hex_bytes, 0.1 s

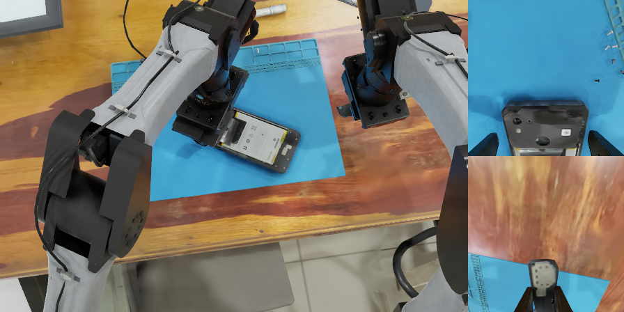R 179 768 367, -2 99 16, 24 16 -96, 20. L -48 812 367, 0 100 -1, 41 1 91, 84. Camera 838, -2 94 35, 100 2 0

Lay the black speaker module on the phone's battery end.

6DF79F7DA81E7E55DBE8F80D80C7937BF8007FC14D
